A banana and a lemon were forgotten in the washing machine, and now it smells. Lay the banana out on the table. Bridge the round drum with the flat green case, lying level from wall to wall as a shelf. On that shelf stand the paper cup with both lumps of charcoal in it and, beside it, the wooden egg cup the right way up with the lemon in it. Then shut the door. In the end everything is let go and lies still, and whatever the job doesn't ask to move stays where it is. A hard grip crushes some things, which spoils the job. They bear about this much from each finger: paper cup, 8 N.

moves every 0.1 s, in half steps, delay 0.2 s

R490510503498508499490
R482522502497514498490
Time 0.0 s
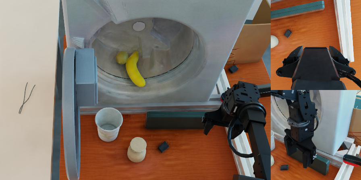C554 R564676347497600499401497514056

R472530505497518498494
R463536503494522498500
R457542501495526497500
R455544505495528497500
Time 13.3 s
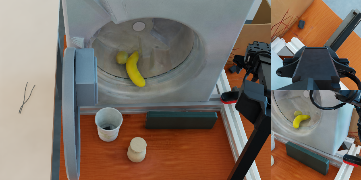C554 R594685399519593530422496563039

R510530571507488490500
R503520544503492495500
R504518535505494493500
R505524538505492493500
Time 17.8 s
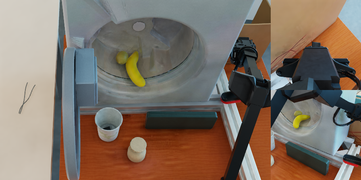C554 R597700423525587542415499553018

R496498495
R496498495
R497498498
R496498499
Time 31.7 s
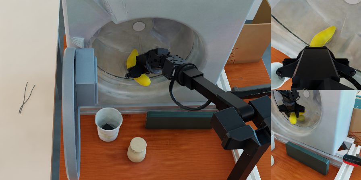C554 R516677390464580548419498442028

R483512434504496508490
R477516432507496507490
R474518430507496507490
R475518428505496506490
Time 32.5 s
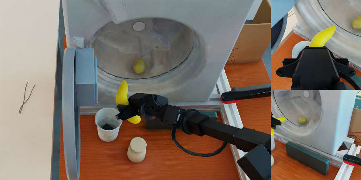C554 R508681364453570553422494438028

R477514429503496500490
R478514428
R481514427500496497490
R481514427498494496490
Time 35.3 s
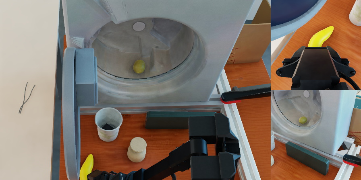C554 R490707326465582545419497442044

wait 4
R502484497
R505468496
R502450494
R497436493501502506500
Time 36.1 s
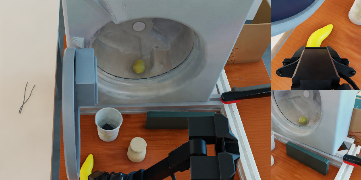C554 R491706326467583545419499441044

R517448517501504513500
R538466540500506517500
R543478543500506514500
R537480551498508516500
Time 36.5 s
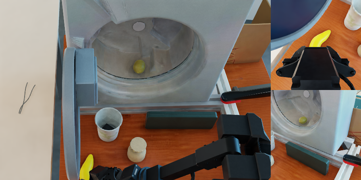C554 R493697326463581545419496441044

R529476560499508522500
R524482549500508514500
R521482550499510512506
R521478560498510516506
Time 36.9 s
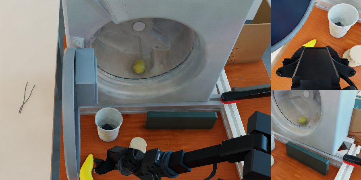C554 R499693337456577547418487445044

R521482547499510512500
R519482546500510507500
R516476556497510510500
R516476550500510510500
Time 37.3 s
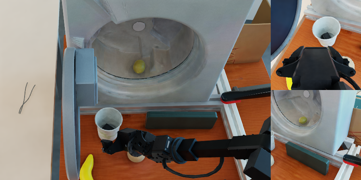C554 R503690346453574548416480449050

R519478553498512506500
R525484562493512503500
R520486551499512502500
R520482548498512499500
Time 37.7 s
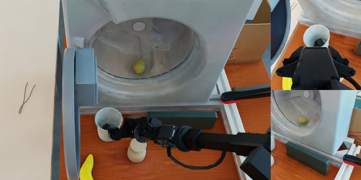C554 R507688355453574548414474456050

R524482556493514495500
R522482552495516497500
R522480555496516492500
R523474563494520491500
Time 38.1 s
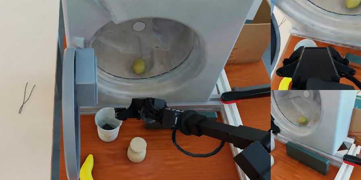C554 R510684365456575550411473463050

R519478553497516493500
R517478552499520492500
R520474558495526487500
R514478549497518490500
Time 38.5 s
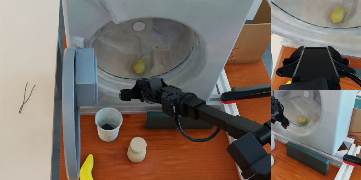C554 R513680375466579552406477474050

R507480545500520490500
R506478551499528484500
R502478556501530481500
R504482550504528483500
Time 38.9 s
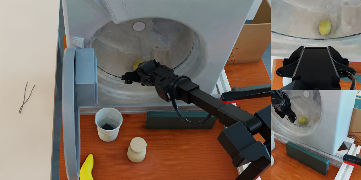C554 R516676385482583554402484492050

R499490529504516488500
R500498524503514490500
R501498526503516490500
R500500524501516491500
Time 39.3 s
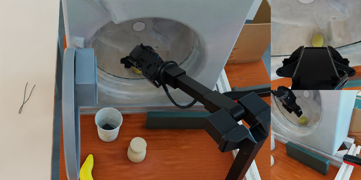C554 R517674393500583556401495509050

R500500517502512494500
R501500513503508495500
R502504511503506495500
R501506513501508496500
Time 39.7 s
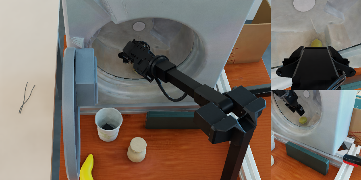C554 R517674397510582556402500518050

R501508513501508496500
R501506513502506497500
R501502506
R500496503
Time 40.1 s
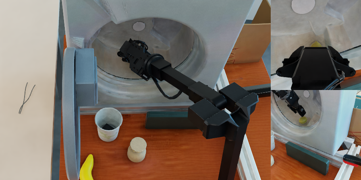C554 R517676399515581556403502523050

hold
R502496501
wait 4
R507518507500502497500
R514536515
R513544512
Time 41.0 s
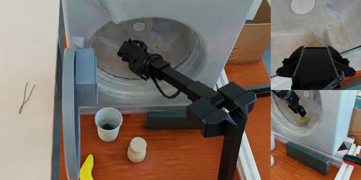C554 R517677400517581556403503524050

R509540509
R510534510
R509536509
R509524504497502500470
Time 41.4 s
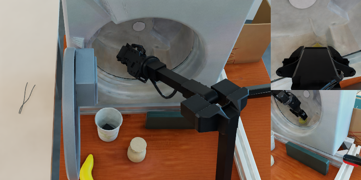C554 R517682402517580557403504523050

R507512500497500500470
R506504502499500502481
R504504501499500502491
R506504499499500502491
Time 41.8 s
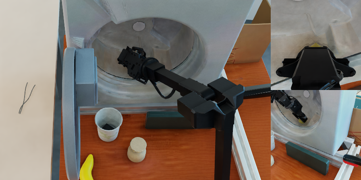C554 R518686403517580557403504524029

R504504501500500500491
R499480502500500500490
R494458501500502503490
R494452501
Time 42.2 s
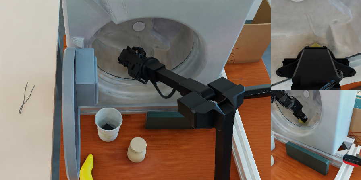C554 R518686403517581557403504523028

R493452503
R492466501
R494482501
R496490499
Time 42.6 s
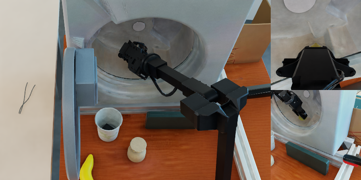C554 R518681403518581555403505524028

R497490500
R497490500
R497490500
R498492499
R500494500
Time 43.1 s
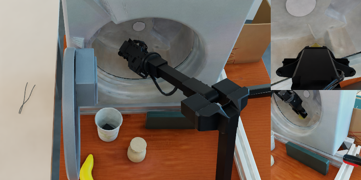C554 R518680403518581556403504525028

hold
hold
hold
R512504477499506502490
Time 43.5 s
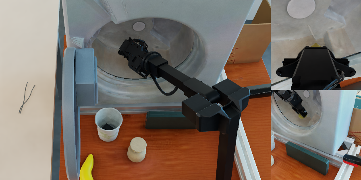C554 R518679403517581556403504525028

R525506454496516502490
R536504440496522502490
R540506437496524502490
R532502449496518502490
R533504450496518502490
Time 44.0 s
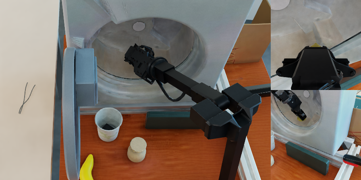C554 R523679395521583552407501537028

R538510444498522503490
R541514439496524502490
R543516440495524504490
R545516441497524505490
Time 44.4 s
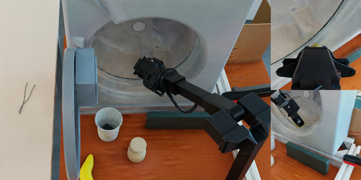C554 R530680385527585546414500551028

R549518442498526503490
R533514460497518500490
R528518461496516502490
R539524449497524505490
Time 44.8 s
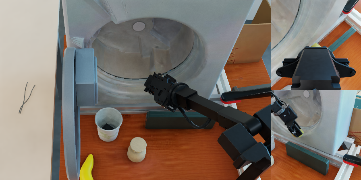C554 R537682374531586540422498563028

R545526441497528505490
R544534448498526503490
R544544453498524503490
R542546459496522502490
